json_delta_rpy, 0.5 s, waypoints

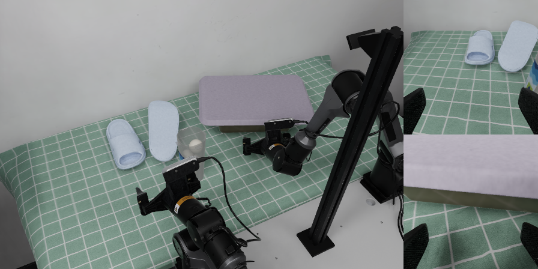R 292 -70 37, 86 -25 -44, -28 -96 0, 100. L 174 318 154, 92 13 -36, 12 -99 -5, 100. Camera -393 477 872, 65 -32 -69, -44 -90 0

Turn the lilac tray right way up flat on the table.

{"right": {"position": {"x": 39.7, "y": -15.1, "z": -12.0}, "rotation": {"roll": -0.7, "pitch": -3.8, "yaw": -0.1}}, "left": {"position": {"x": 46.5, "y": -35.4, "z": 52.3}, "rotation": {"roll": 9.3, "pitch": -3.7, "yaw": -13.4}}}
